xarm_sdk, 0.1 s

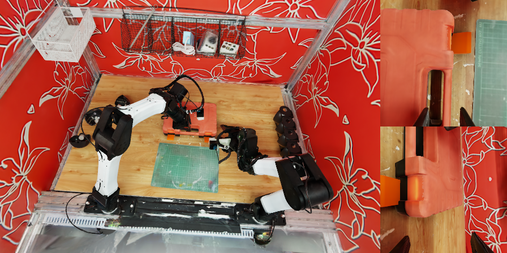R 335 -151 93, 77 47 -43, 49 -1 87, 61. L 360 9 92, 4 -49 -87, -100 -3 -2, 32. Camera -153 -9 897, 54 1 -84, 6 -100 2
right.set_servo_cartesian([335.3, -150.5, 93.4, 116.2, -13.8, 114.9])
right.set_gripper_position(542)
left.set_servo_cartesian([359.7, 8.5, 92.5, -178.5, -29.5, -89.1])
left.set_gripper_position(280)

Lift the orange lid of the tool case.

right.set_servo_cartesian([336.6, -145.6, 102.3, 115.0, -13.8, 116.3])
right.set_gripper_position(529)
left.set_servo_cartesian([354.4, 2.5, 93.1, -180.5, -30.1, -89.4])
left.set_gripper_position(281)
